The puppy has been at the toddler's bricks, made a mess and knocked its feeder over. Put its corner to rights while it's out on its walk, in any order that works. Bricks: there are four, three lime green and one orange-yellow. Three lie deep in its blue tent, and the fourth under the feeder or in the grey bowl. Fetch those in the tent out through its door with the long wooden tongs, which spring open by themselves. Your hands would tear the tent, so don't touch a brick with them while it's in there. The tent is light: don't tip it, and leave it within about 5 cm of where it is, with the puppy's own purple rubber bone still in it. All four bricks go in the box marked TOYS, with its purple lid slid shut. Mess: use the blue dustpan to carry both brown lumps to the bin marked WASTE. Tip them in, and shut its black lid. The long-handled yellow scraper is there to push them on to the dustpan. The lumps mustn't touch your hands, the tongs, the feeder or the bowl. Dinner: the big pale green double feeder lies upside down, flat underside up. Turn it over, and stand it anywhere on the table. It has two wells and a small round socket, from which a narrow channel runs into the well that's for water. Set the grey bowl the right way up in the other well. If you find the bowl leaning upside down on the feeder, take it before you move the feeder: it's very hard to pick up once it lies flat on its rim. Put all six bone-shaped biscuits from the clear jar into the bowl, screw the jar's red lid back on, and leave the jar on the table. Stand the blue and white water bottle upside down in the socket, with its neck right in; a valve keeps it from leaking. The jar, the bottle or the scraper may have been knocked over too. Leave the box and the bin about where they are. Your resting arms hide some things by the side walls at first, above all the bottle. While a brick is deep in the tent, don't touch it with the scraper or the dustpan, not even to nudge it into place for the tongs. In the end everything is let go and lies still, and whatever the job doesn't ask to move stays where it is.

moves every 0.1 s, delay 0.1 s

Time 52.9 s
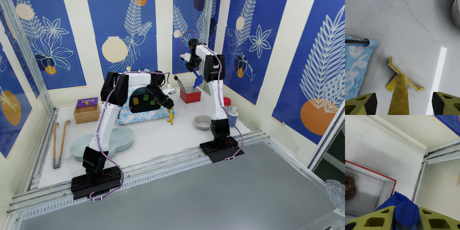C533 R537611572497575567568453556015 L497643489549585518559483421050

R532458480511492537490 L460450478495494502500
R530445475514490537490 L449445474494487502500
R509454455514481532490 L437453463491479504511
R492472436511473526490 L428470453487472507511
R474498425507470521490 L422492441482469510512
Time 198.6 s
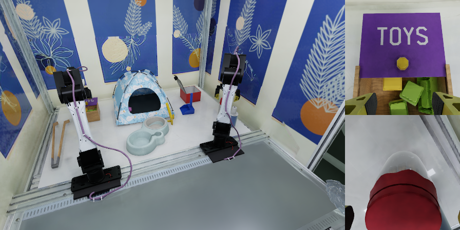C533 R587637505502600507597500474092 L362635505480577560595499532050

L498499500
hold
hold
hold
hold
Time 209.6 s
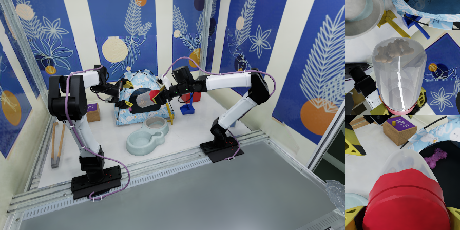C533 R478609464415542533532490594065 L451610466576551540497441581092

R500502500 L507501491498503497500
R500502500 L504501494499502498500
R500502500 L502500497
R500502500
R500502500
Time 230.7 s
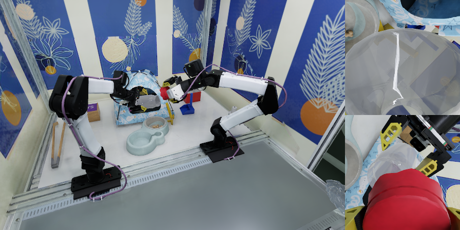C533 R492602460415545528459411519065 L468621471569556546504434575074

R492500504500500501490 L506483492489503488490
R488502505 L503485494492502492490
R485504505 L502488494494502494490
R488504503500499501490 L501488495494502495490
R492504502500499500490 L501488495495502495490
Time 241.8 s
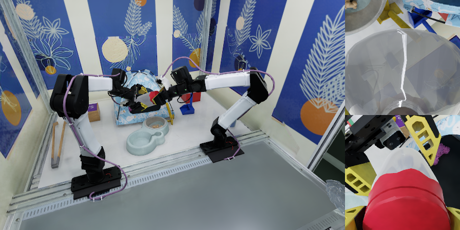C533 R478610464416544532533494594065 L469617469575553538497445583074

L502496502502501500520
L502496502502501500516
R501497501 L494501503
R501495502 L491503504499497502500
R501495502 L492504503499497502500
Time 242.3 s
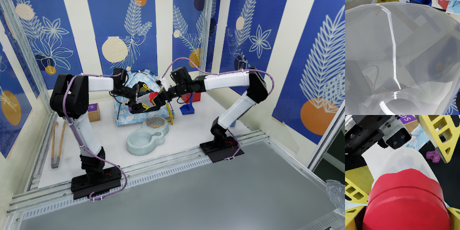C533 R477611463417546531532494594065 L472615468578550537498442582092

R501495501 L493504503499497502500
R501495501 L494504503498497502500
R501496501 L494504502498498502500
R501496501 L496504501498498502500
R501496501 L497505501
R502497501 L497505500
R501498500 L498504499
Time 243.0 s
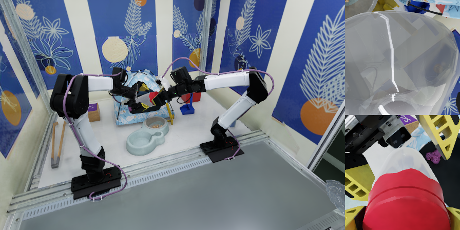C533 R477611463416545532532494594065 L470615469577551539498442581092

R501499500 L500503499
L493499489498502500500
L485495480496504500500
L474485476497504500500
L471473473500504499500
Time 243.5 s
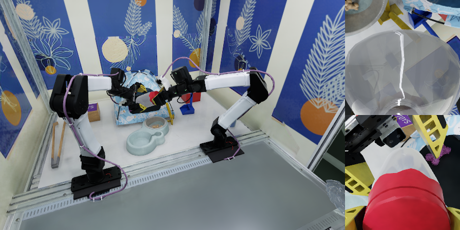C533 R478610463416544532532494594065 L466617468575554538497445584092

R509507498497502493490 L478471479503504498500
R517513496495503486490 L487477484503504497500
R528510493492506479490 L498488487501504497500
R535501491491507476490 L503495489499504497500
R539493489491509475490 L505496490500504497500
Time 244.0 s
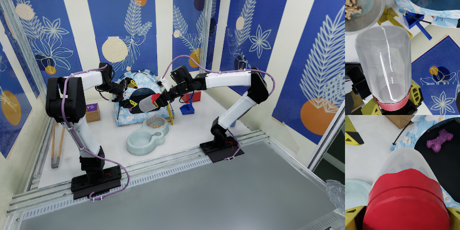C533 R481612462422555530533494594065 L456609465574554541496443582092

R543496489490510473490 L505495492500504497500
R548502489489511470490 L505494492501504497500
R551508491488513467490 L505494493501504497500
R555511493488514464490 L504494494501503498500
R558511494487515463490 L503496496
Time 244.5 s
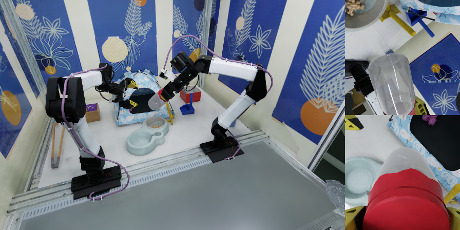C533 R493603458439574529539496592065 L457609463575553539498443582092

R562513499487516464490 L502498498
R564514503487517464490
R566522514486518466490
R564526522486519469490
R560534529485519474490
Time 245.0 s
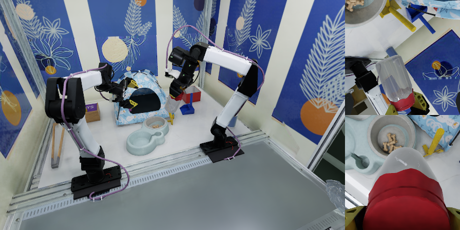C533 R509605461472592526555493583065 L457608463576552538498443582092

R554537530484516479490
R547542529484513483490
R541545526483510486490
R532542522485508490490
R526538522486507494490
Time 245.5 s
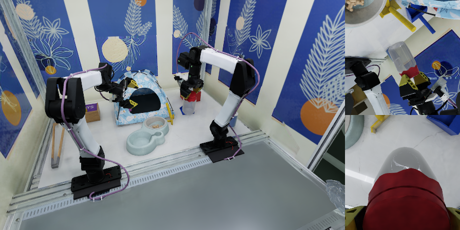C533 R527617477495598518575492566065 L457608463576552538498443582092

R519534515489505496490
R514532508490503496490
R509530499491501496490
R506528495491500497490
R506528493492500497490
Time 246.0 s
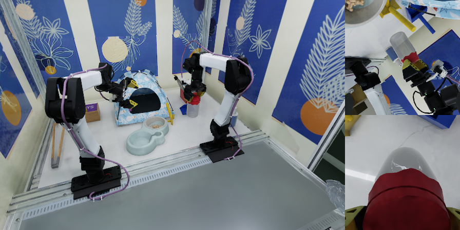C533 R533627485498599513579494561065 L457608463576552538498443582092

R506528492492500496490
R506527491492500496490
R507525491492500496490
R507522490492500496490
R508520489491500496490
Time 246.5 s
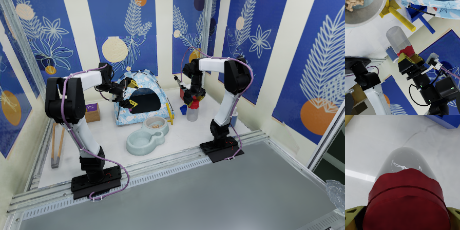C533 R533634485497599512579494561065 L457608463576552538498443582092

R508517488491501496490
R509516487491501495490
R509514487491501495490
R509512487491501495490
R509511487491501495524
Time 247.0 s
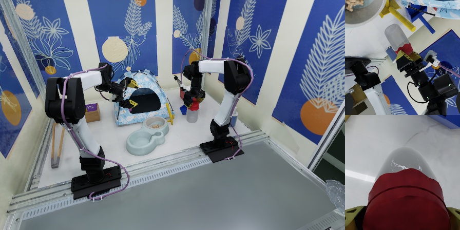C533 R533636485497599512579495561065 L457608463576552538498443582092

R509511487491501495524
R509511487490501495518
R509510487491501495500
R507507488493500497500
R506503490495500498500
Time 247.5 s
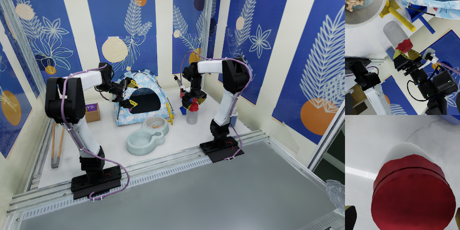C533 R533638485499600509579495561087 L457608463576552538498443582093

R504501493497500499500
R502499496
R501499498
hold
hold
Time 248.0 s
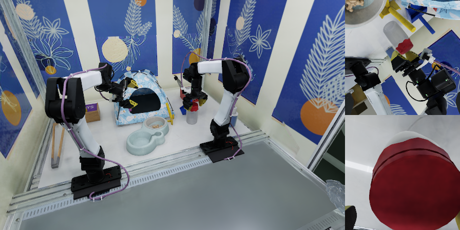C533 R535639482501600505579496561087 L457608463576552538498443582093

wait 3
R502492496499500499500
R504484492497500498500
R506468494499502499500
R505453500502504500500
R515453508509513503500
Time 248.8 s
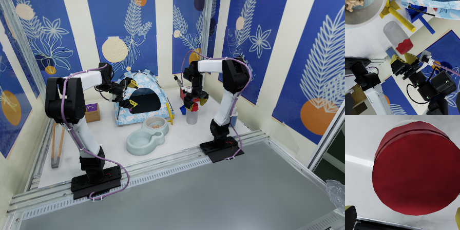C533 R536635480503600502579497561087 L457608463576552538498443582093

R528460511514521504500
R542470509516528504493
R546475509518531503493
R547483506518531502492
R548489504518532501500
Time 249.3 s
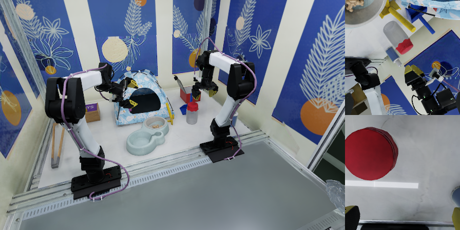C533 R548622483498598518593495536081 L457608463576552538498443582093

R547492503519532500494
R546492506522533499500
R545494506523532498494
R545495506524533498500
R545497504524533497500
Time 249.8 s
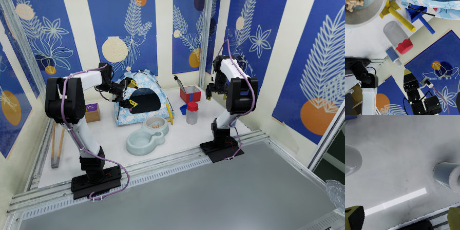C533 R566622478507594533600494495072 L457608463576552538498443582093

R545497503525533496500
R542499501524531495500
R539499501523529494500
R533498502520524494500
R530496503518521494500
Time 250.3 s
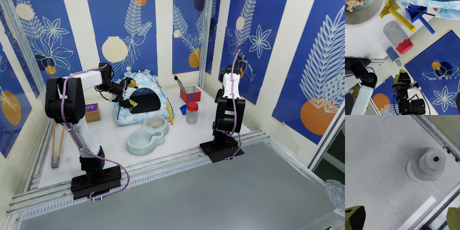C533 R580627471525586545590497456071 L457608463576552538498443582093

R524494506515515495500
R519492507513512495500
R514488510511507495500
R511487512510504495500
R510486513509504495500
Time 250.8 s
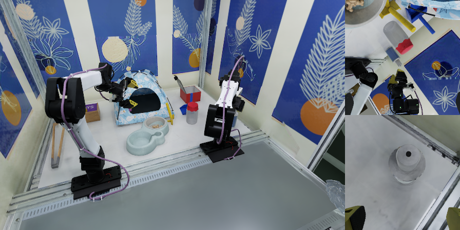C533 R585630469533582547583499444071 L457608463576552538498443582093

R509487513509503495500
R509487512508503496500
R510487512508504495500
R508488511507503496500
R507490509506502496500
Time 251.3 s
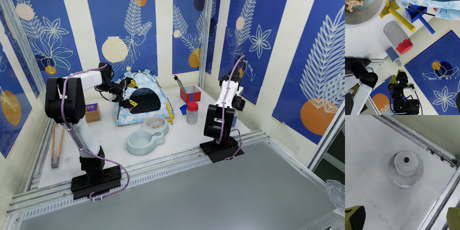C533 R586629470535580549581500442071 L457608463576552538498443582093

R504492506504501498500
R502495504503500499500
R500497502
hold
hold
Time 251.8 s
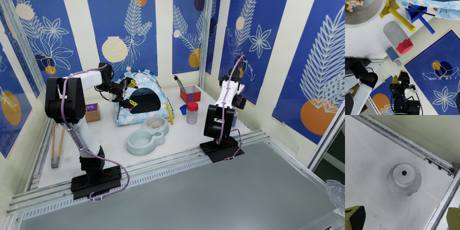C533 R587627472538577551580500441071 L457608463576552538498443582093

hold
R502501506502499499500
R505502513504498498500
R510512520504498498500
R513522524502498499500
R514528523
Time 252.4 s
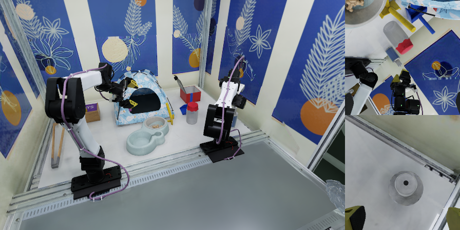C533 R589628475540574554580501440071 L457608463576552538498443582093

R512529522499498500500
R509524518500497501500
R507520515500497501500
R505515510499498501500
R501514506498497501500
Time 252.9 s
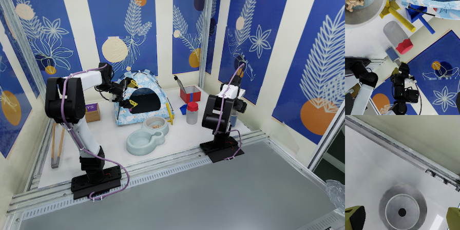C533 R594637480540575552579500439071 L457608463576552538498443582093

R499510503498497502500
R498509501498497502500
R498508500498497502500
R498508500498497502500
R497509500497497502500
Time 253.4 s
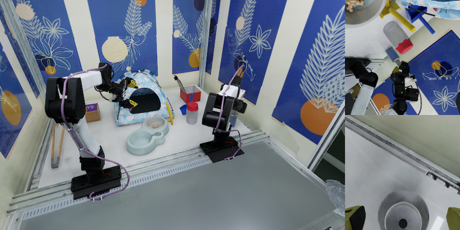C533 R595638481540575552579500439071 L457608463576552538498443582093

R497509500497497502500
R497508500498498502500
R498505500
hold
hold
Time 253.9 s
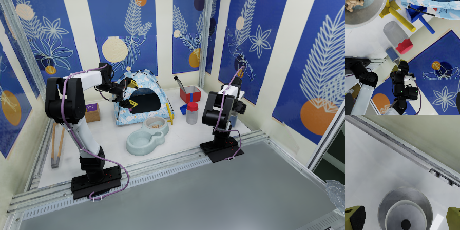C533 R594641481538577551581500441071 L457608463576552538498443582093

hold
hold
R500500499500500500460
R500500499500500500460
R500500499500500500463
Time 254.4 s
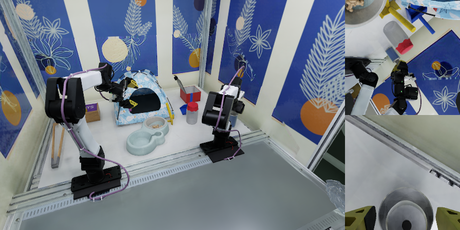C533 R594641481538577552581500441042 L457608463576552538498443582093

R500500500500500500483
R500500500500500500487
R500500499500500500487
R500500499500500500487
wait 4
R498495497498501501490 L503492503507501499500
R496490495497501502490 L507484506514502498500
R490473502501501506490 L515471506526504497500
R484456509506500510490 L523461502535507496500
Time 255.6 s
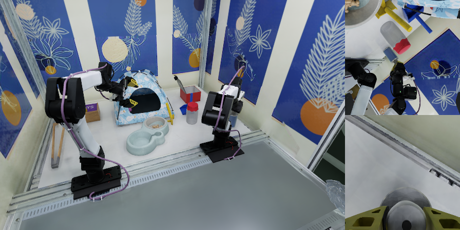C533 R594640481537578551581500441029 L458606464576550541498439579093

R472443528516499517490 L528456495540509495496
R461435545526497521490 L528451495543509495495
R450437550529495526490 L527455494541509495495
R445440547528494530490 L526458493538508495500
R443440543526493532490 L521465493532507496500
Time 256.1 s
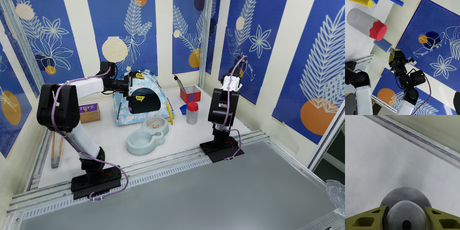C533 R582628488517577561580525445029 L468595463583528548501413549087

R440436541526492533490 L517470493528505496500
R437433537525491534490 L511478494521503497500
R435430533524490535490 L507485493515502498500
R434430526521488537490 L503488494511501499500
R432429521519486537490 L501491494509500500500
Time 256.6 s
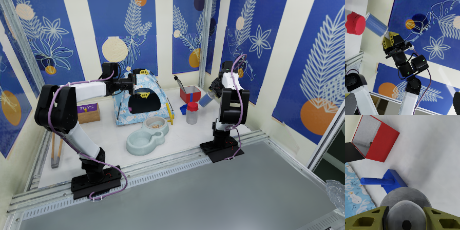C533 R561618497483567572567561458029 L474589462587516547501405531087

R431430513516484538490 L500493494508500500500
R430429507514482538490 L500493494508500500500
R431430498511481538490 L500493494508500500500
R432431492509479537490 L500493494508500500500
R434434484506477536490 L500494495507500500500
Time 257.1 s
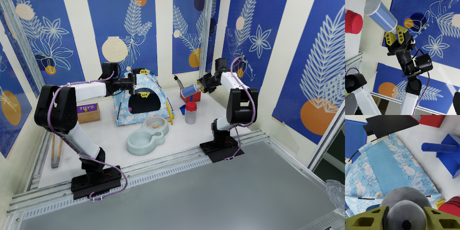C533 R538608498448551569543585469029 L474588462587514547501404529087

R436438478504476535490 L500495498505500500500
R440444471501474534490
R443451465498473532490
R450458461496473528490 L500502500
R456461459496474526490 L500503500
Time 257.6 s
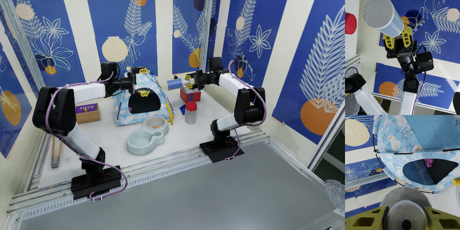C533 R517599490419532549518593469029 L474586461588511547500403523087

R464463463499477522490 L500502500
R471466466500480519490
R479467474503485515490
R485469479505488512490
R490470485507492509490
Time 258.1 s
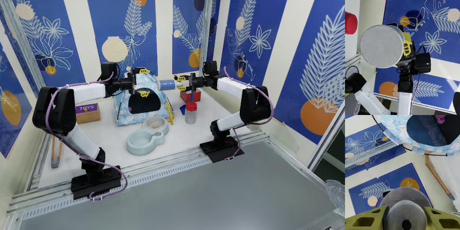C533 R506598481406521528509591460029 L474587461588512547501403523087

R493471488508493508490
R494472489509494507490
R495473490509495507490
R495473490508495507490
R495474490508495507490
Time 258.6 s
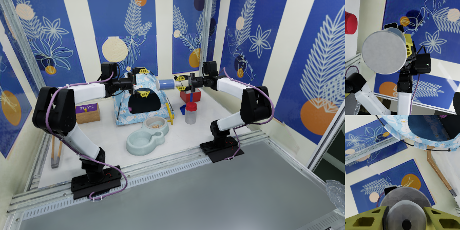C533 R505597480405519526507591460029 L474587461588512547501403523087

R496476492508495506490
R497481495506497504490
R498487498504499503490
R499490500503500502490
R500492501
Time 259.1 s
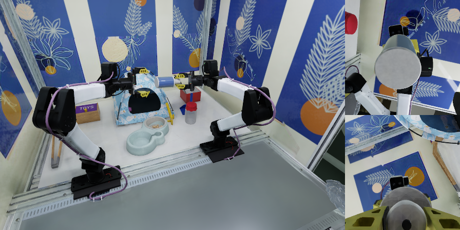C533 R504593477403513522505593465029 L474587461588512547501403523087

R501495502
R501497502
R501497501
R501497501
R501498501
R501499501
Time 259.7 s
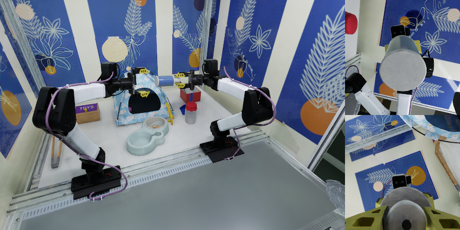C533 R504591477403512522504594466029 L474587461588512547501403523087

hold
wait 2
L504499505500498500500
L508498510501496500500
L518499516501496500500
L526498522502496499500
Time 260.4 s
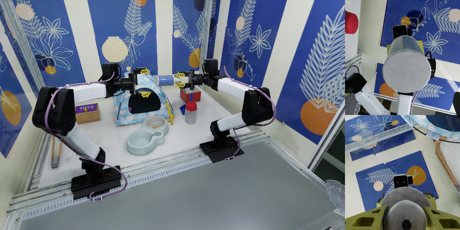C533 R504591477403511522503594467029 L476588461587513547501403524087

L528496524503496499500
L527491523505497498500
L522489519505498498500
L519489517505499497500
L512488514505498497500
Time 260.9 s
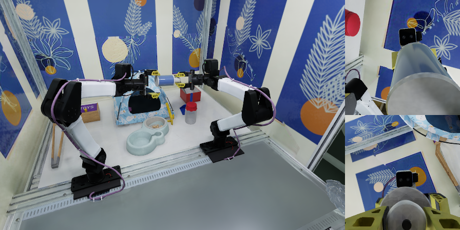C533 R504591477403512523503594466029 L488592466587517547503404528087

L508488511505499497500
L505487509505499497500
L503487508505499497500
L502487507505499497500
L502486507505499497500
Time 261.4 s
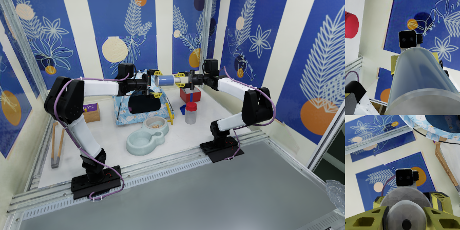C533 R504591477403512523503594466029 L490592467587517547503404528087

L502486507506499497500
L502486507506499497500
L502488505505500498500
L502492503503500499500
L501495502
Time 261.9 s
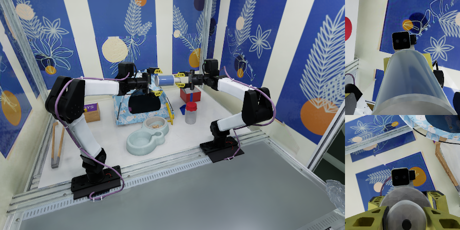C533 R504591477403512523503594466029 L490590469587513548501403524087

hold
L500502500
L500503500
L500502500
L500502500
hold
L500502500
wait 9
L499501499500500500460
L499501499500500500460
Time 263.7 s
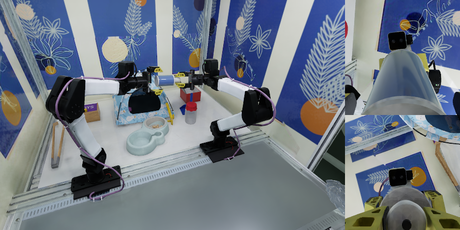C533 R504591477403512523503594466029 L491588469587512548501403523087

L499501500500500500471
L500501500500500500485
L500501500500500500485
L500501500500500500485
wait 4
R500500500500500499537
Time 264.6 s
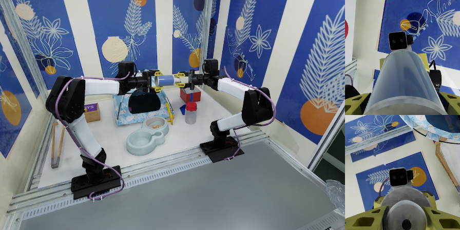C533 R504591477403512523503594466029 L491589469587513548501403523056

R500500500500500499537
R500502501500500499525
R499510502 L499493498503500499490
R499509502 L499493498503500499490
R500509502 L499493498503500499490
R500509502 L499493498503500499490
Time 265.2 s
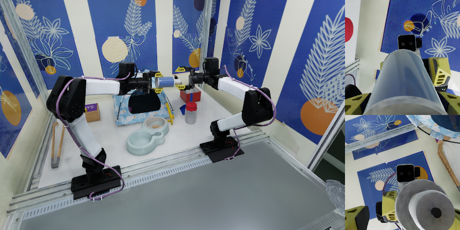C533 R504588477403510523503595468064 L491591469586515548502403526056

R499509501 L499493498503500499490
R500509502497500499500 L499493498503500499490
R500508502497500499500 L499493498503500499490
R500508501497500499500 L499493498
R500506500 L500492498503500498490
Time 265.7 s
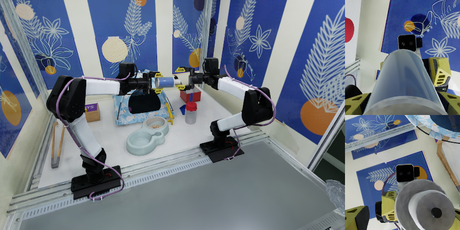C533 R504589477403511522503595468064 L491591469586515548502403526056

R507507493497498499500 L500491499503500498490
R513508487496495498500 L500490499503500498490
R526505488500497497500 L498498496501502503490
R536500492505500497500 L496507493498504508490
R532500511516506492500 L491515491495507515490
